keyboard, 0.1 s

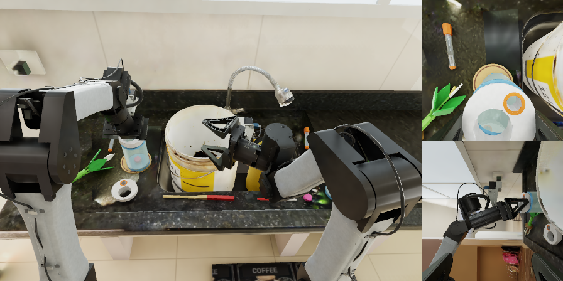R 6 465 473, -89 -1 46, -2 100 0, 91. L -223 565 566, 0 92 38, 100 0 -1, 76. Camera 702, 3 71 70, 100 -4 0

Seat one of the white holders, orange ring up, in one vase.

L> w1 x7
